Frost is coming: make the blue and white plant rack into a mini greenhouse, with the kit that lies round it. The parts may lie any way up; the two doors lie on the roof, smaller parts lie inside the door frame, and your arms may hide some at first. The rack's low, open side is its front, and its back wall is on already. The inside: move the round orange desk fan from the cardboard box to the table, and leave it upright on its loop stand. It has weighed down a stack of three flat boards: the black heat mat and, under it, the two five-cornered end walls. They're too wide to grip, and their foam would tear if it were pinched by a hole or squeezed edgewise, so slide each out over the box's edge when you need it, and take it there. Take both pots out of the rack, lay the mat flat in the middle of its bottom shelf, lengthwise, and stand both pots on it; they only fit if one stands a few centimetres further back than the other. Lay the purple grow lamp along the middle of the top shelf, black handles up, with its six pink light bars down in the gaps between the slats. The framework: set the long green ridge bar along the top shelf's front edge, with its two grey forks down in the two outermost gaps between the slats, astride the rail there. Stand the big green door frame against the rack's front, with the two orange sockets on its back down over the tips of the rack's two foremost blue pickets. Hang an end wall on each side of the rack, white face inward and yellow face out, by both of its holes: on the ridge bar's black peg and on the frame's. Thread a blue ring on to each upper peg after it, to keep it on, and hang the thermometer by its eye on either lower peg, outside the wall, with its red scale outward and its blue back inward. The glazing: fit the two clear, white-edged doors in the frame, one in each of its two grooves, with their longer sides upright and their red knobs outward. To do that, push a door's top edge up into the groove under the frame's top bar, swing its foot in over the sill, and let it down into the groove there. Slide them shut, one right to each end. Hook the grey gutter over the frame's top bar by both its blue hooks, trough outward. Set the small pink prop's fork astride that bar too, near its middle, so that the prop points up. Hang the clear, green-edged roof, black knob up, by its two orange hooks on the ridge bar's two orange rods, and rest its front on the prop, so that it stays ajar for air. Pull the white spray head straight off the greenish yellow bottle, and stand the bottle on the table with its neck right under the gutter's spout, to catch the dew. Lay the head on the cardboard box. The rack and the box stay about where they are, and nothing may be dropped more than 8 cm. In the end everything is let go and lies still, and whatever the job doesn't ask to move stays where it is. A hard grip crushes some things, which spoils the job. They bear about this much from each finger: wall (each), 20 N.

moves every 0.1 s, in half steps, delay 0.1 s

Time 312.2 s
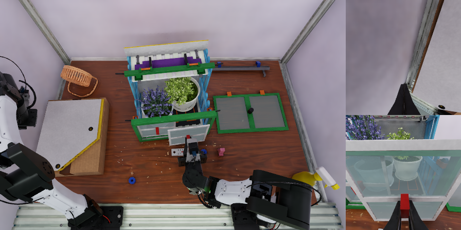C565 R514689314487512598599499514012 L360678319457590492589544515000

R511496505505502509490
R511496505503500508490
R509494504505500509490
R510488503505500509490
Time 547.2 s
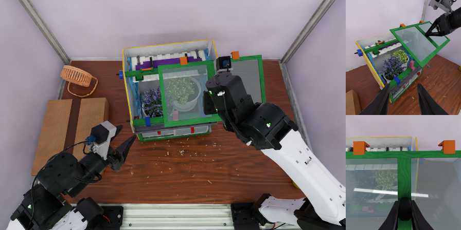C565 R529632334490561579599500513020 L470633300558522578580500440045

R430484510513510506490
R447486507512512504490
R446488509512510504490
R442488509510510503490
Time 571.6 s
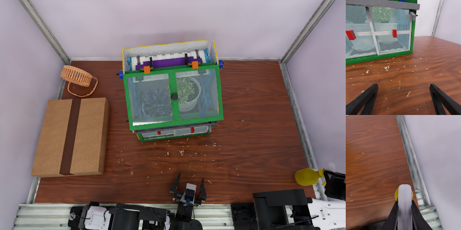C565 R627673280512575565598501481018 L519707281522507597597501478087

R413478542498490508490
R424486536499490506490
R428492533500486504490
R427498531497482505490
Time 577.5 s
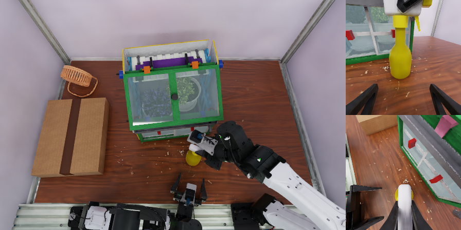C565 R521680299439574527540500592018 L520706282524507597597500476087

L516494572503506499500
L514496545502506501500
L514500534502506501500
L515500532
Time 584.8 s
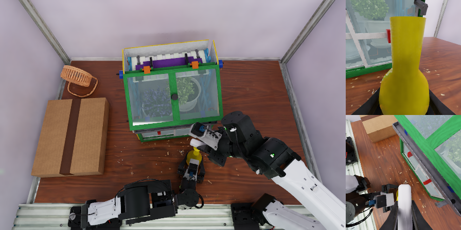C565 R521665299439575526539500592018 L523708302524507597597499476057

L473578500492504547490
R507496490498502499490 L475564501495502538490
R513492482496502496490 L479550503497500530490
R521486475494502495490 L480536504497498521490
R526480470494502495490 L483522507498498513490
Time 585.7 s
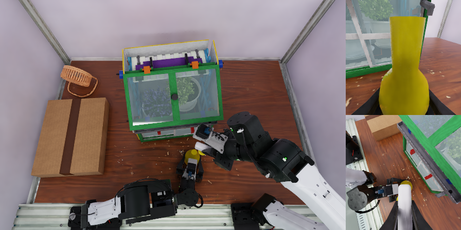C565 R525658294440577524539502592018 L521708303520507598598500480057

R515460478504502502490 L566494539498510508490
R507478490503502504490 L578494545498514504490
R504496497 L567496531499516502490
L558500527500516500490
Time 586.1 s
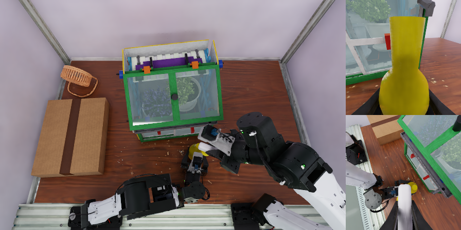C565 R526651292438574525538500593018 L526707310517507598599502483057

L554500527500516500490
L549496522502516496490
L547492527502514496490
L541494525502514496490
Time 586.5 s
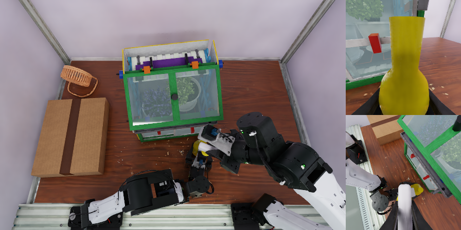C565 R526651292438574525538500592018 L529708314517508598598503483057

L540492522500514496490
L539494519500514496490
R502504501 L539494517502514496490
R501506503 L540494518500514496490
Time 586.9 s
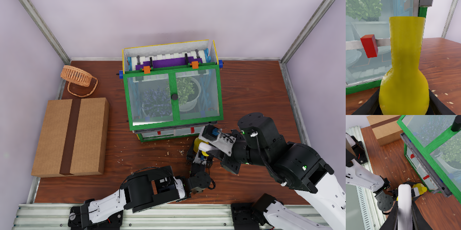C565 R526650292438574526539500592018 L530708317516508598599503484057

R501506503 L538494514502514496490
R501506503 L536496513502514496490
R501506503 L536496513502514496490
R499504502 L535496515502514496490
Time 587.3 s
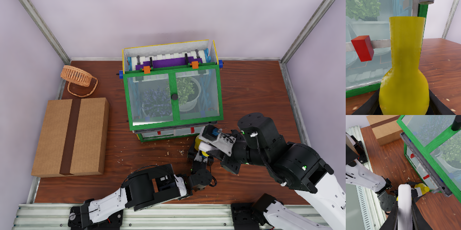C565 R527650292438574526539501592018 L531708320515507599599502484057

L534496512502514496490
L532496507502514496490
L531496504501514498490
L530496502501516498490
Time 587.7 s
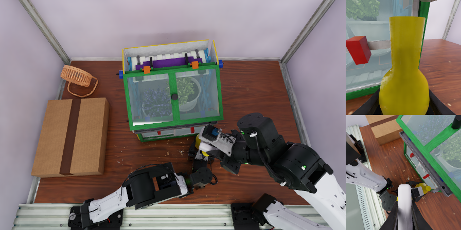C565 R527651292439575526539500592018 L532708321515507599599501485057

L530496502501516498490
L530496502501516498490
L529496501501514498490
L522496500501510498490
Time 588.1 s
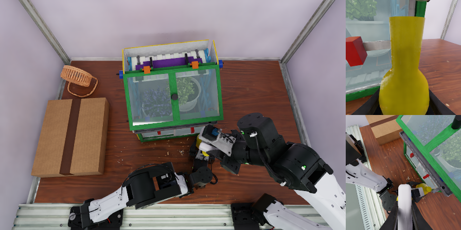C565 R527651292439575526539500592018 L533708321518507598598501482057

L514496498501508498490
L507498499
hold
hold
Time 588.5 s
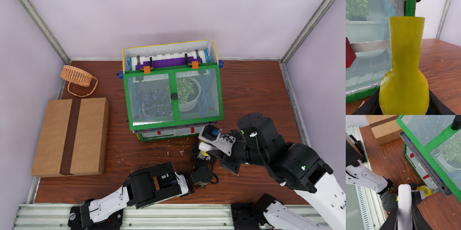C565 R527651292438574526539500592018 L536708321522507597597501478057

hold
hold
L497498501
L497498501
L497498501
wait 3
L496500504
L496502509
L496502507
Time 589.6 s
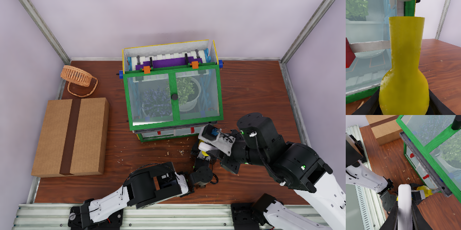C565 R527651292439574526539500592018 L536708321522507597597501477057

L498502504
hold
hold
L503500499500500500524
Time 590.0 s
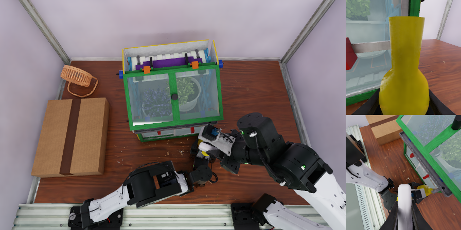C565 R527651292439574526539500592018 L535708322522506597598501478057

L501500498500500500524
L501500498500500500521
hold
hold
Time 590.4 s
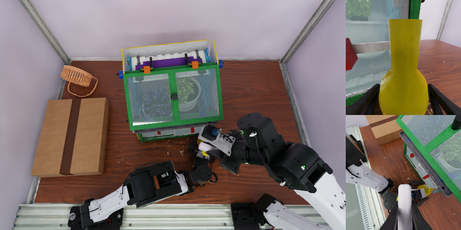C565 R527651292439574526539500592018 L535708322522506597598500478079

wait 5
L494500481500498500500
L487498463499494497500
L479498447498492499500
L473496438498492499500
L468484429499492497500
L465470422500492496500
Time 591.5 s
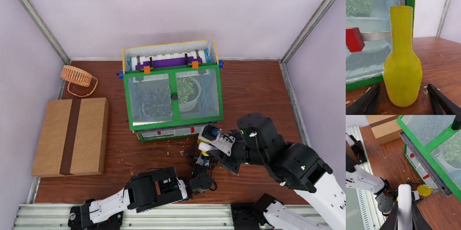C565 R527651292439574526539500592018 L534710315521508598598502479079

L470468438502492496500
L469454440500498496500
L466442443498500495500
L462438446497502496500
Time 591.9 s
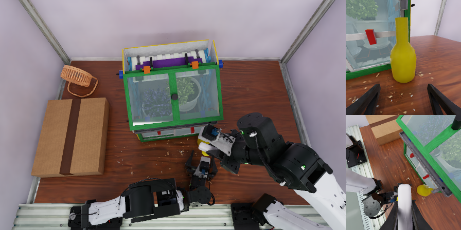C565 R527651292439574526539500592018 L530708304522508597597505478079

L455434451497508496500
L439442461495512502500
L426454470494514508500
L427452475491514509500
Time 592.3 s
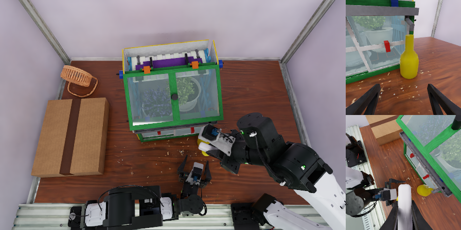C565 R527651292439574526539500592018 L524700297525509596596504474079

L432454475490516511500
L427462475490514515500
L424464483489512517500
L423468489489510522500
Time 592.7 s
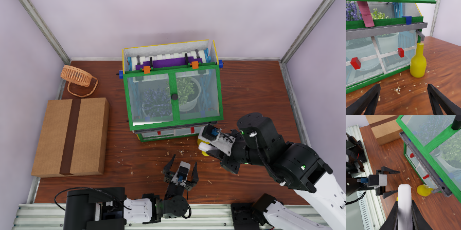C565 R527651292439574526539500592018 L512691295531513594595507468079

L421468492488510523500
L442488496490506520500
L440490499489506522500
L436490499487506522500
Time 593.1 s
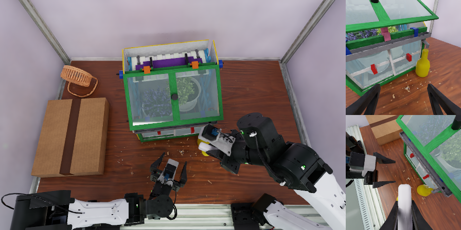C565 R527651292439574526539500592018 L502681293535518592592509463079

L424472500486506520500
L438480499489504513500
L445484499488504514500
L447482498488504516500
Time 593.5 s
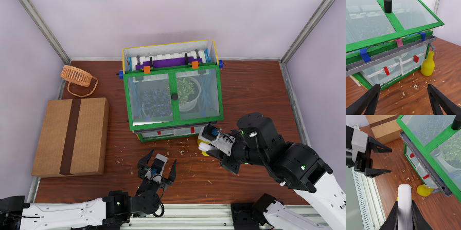C565 R527651292439574526539500592018 L493673294536522590591510461079

L439460501488504512500
L451452500490504502500
R498494508504504502490 L451454500489504504500
R497490516504508504490 L449462499488504507500
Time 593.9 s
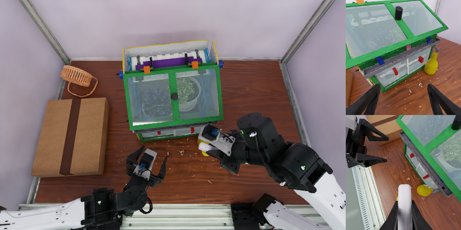C565 R526651292439574526539500592018 L485665294537526589591510459079

R496484527508512506490 L442454500488504507500
R497486525508512506490 L452462498489502504500
R467492522509510509490 L452458498490502502500
R440498517509510513490 L452460498488504505500
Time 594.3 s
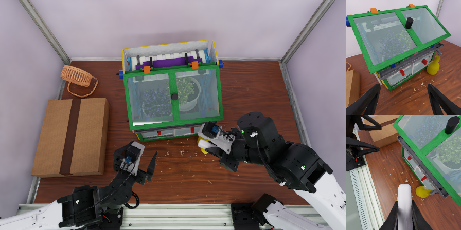C565 R525650294438572530543499590018 L478657296537530588591508459079

R420502517510508516490 L446454500488504505500
R417504519511510519490 L444442501490504502500
R414502520511510519490 L445442499490504502500
R418500517511508519490 L450452498489506504500
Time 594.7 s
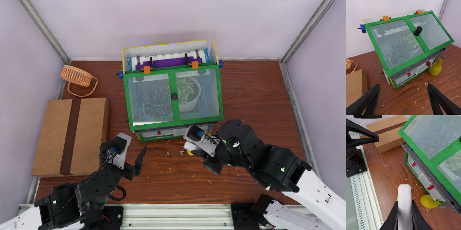C565 R514653293434569530542500591018 L470648298536533587592506460079

R416500517511506519490 L451450496489506504500
R415504514509506518490 L449448495490506502500
R419502511509504518490 L453450495490506502500
R416502512508504515490 L452454498490504502500
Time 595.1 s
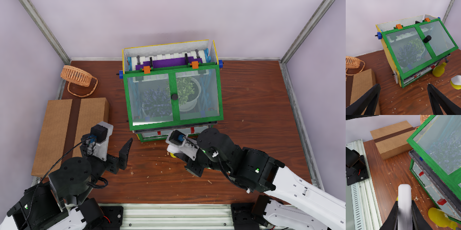C565 R501657291430565530540501592018 L461637300533536587593504464079

R416502512508504515490 L453458501488504501500
R420502514508504515490 L454462502488502501500
R422498513508504515490 L455460500491500500500
R421496515508504515490 L455462500491500500500
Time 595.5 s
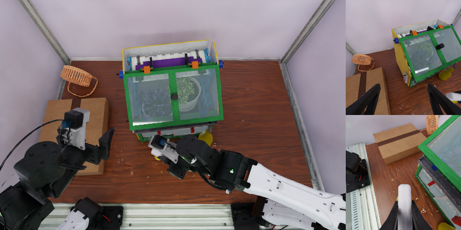C565 R489662290428563529538502592018 L450629304525540588596502471079

R422494513508502515490 L454464502494496499500
R421490515508502515490 L448462506496492500500
R422478517510504516490 L450464507496490498500
R422468517509504518490 L450464507498488499500
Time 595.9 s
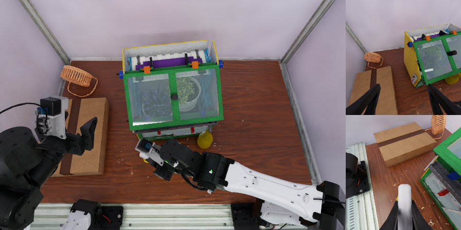C565 R478668290427563528537502593018 L439622307516543589598501482079

R415472518509504518490 L463470502503490499500
R408480519510504516490 L481476497504492500500
R402486518508504515490 L487480494509492500500
R402492518506504514490 L490480493509494500500
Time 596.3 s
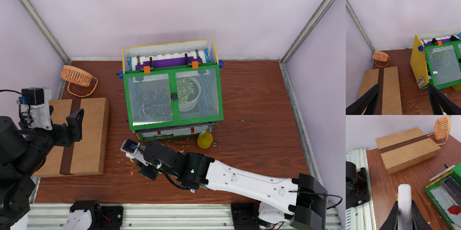C565 R468670290425561528536502593018 L432619310509543590599501490079

R404490519506504514490 L490482493509494500500
R408490519507504512490 L495482493507496499500
R407490521506506510490 L496482494509496500500
R407494521506506510490 L496482494507496499500
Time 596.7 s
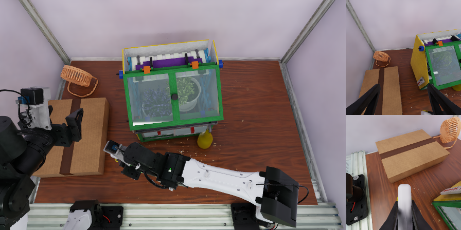C565 R452675291424559528535501594018 L432618310508543590600501490079

R415494523505508509490 L496482494507496499500
R419504525504508504490 L496482494507496499500
R416506525504508502490 L499484493507498499500
R429506523503508499490 L498488495507498499500
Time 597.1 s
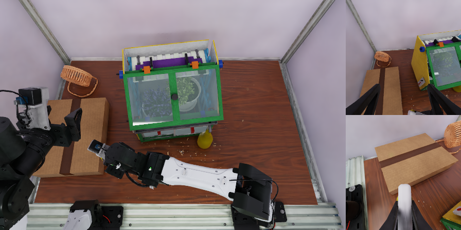C565 R439677293424558529536501593018 L431618309507542590600501492079

R431510522503508499490 L499492497
R431512522502510496490
R433508523503508499490 L501504503
R441510520502508501490 L501506503
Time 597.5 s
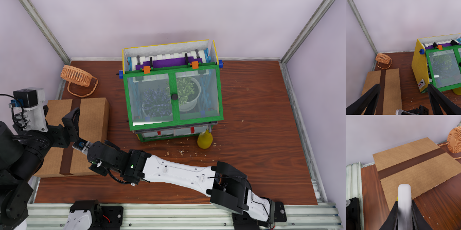C565 R428678295424557530538501593018 L431616308506539592600501493079

R455512518502506501490 L501506503
R460508518503506504490 L501506503
R464504518504506504490 L501506503
R471502514504506504490 L501506503
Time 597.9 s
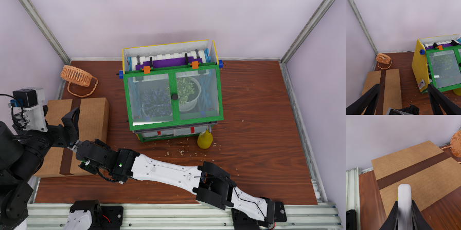C565 R418680297423556531539502592018 L431615309506539592600501493079

R479506510504506502490 L501506503
R488512507 L501506503
R492516507502504501490 L501506503
R494518508 L502506501
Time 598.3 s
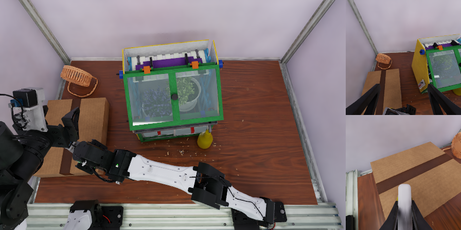C565 R415681297423555532539502592018 L431615309506539592600501493079

R493520510 L502506501
R493522510 L502504501
R496522509
R496522509
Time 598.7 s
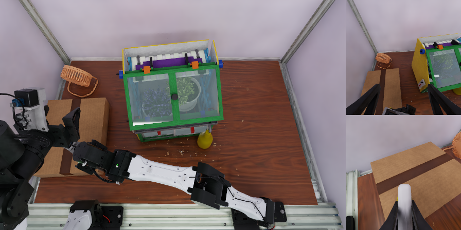C565 R415682297422554532539502592018 L431616309506540592600501493079

R496518509
R496514509
R496514509
R496514509
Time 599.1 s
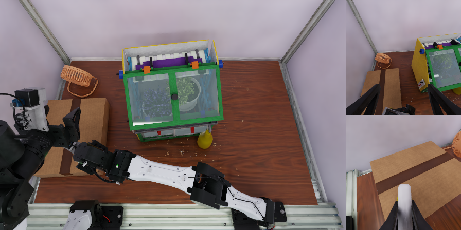C565 R415683297422554532540502592018 L431616309506540592600501493079

R496514509
R499512506
R500504504
R500494504
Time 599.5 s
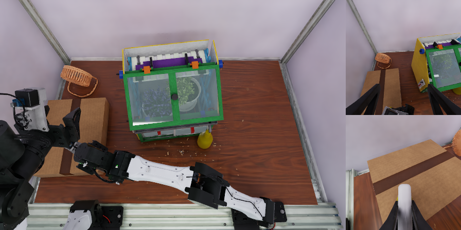C565 R414685298423555533541501591018 L431616309506540592600501493079

R499492502
R499492502
R499494502
R500494500
R500494500
R500494500
R500494500
R500494500
R500494500
R500494500
R500494500
R500494500
R500494500
R500494500
R500494500
R497498505
R497500510
R496502513
R493506510
R492514512
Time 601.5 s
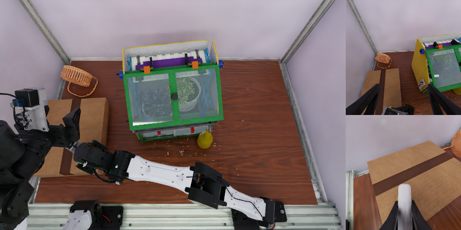C565 R414684298423553534541501591018 L431616309506540592600501493079

R491526513
R492532512
R493536510
R495536506
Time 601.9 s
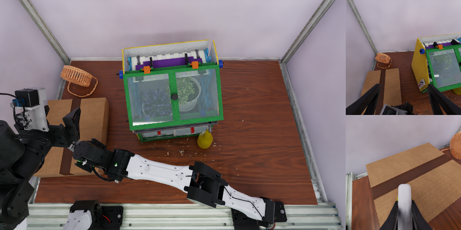C565 R413684300422552535542501591018 L431616309506540592600501493079

R496530504
R496530504
R496532504
R496532504
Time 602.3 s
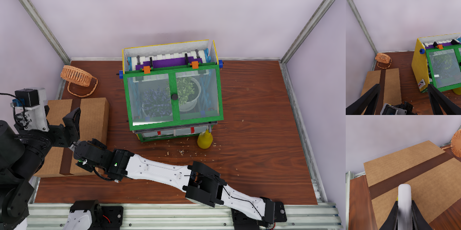C565 R413686300423553535542501591018 L431616309506540592600501493079

R496538503
R498546504
R501548503
R502554501498496495490
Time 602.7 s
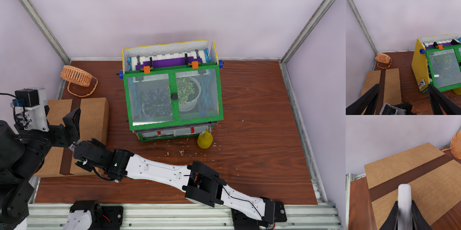C565 R412686301422551535542502591018 L431616309506540592600501493079

R504560502499496493490
R504554502499496493490
R501550503498498495490
R501550503500498496490
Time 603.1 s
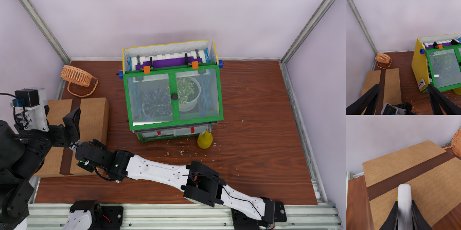C565 R412688301422552535542502591018 L431616309506540592600501493079

R501552503499498493490
R504552502499496493490
R503546499499496493490
R503538499498496495490
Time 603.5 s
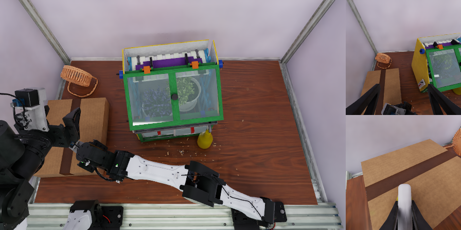C565 R412690301422551535542502591018 L431616309506540592600501493079

R502536501499496493490
R504536502499496493490
R504534502499498493490
R504526500
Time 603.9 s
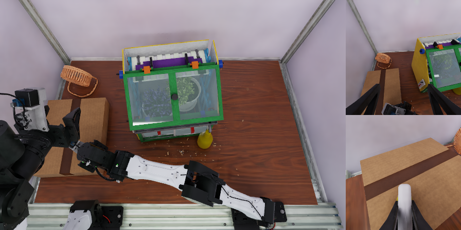C565 R412692301422552534541502591018 L431616309506540592600501493079

R503514499
R501504498
hold
hold
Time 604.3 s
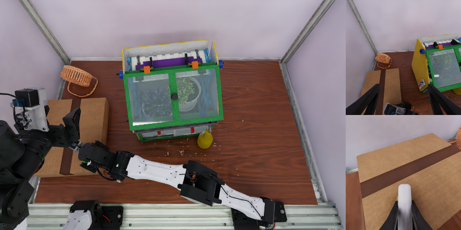C565 R412695301423554534541501591018 L431616309506540592600501493079

R500504500
R498508499
R498512499
R500516500
R500512500
R498506499
hold
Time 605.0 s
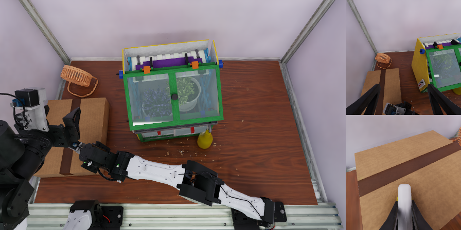C565 R413697301423554534541501591018 L431616309506540592600501493079

hold
R498498499501500503538
R498500499501500503538
R500500500501500503530
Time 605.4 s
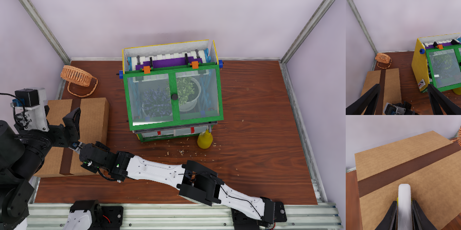C565 R412697301423554534541501591040 L431616309506540592600501493079

hold
R500496500
R498494499
R500494500
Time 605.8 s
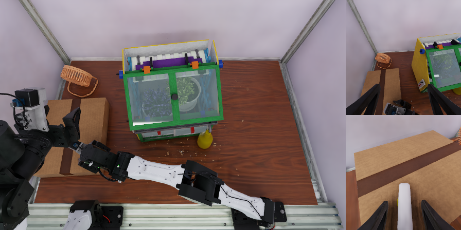C565 R412698301423553534541501591055 L431616309506540592600501493079

R501494498
R501494498
R501494498
R500492500
R500492500
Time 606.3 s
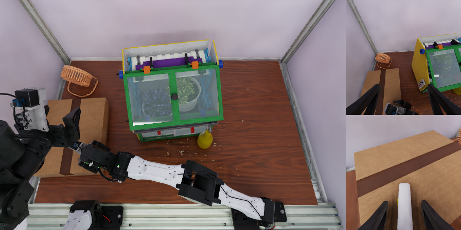C565 R412698301423553534541501591055 L431616309506540592600501493079

R500492500
R500492500
R500492500
R500494500
R500494500
R500494500
R500494500
R500494500
R500494500
R500494500
R500494500
R500494500
R500494500
R500494500
R500494500
R500494500
R500494500
R500494500
R500494500
R500494500
R509482491
R520470483
R532462480
R535458484
R542452478
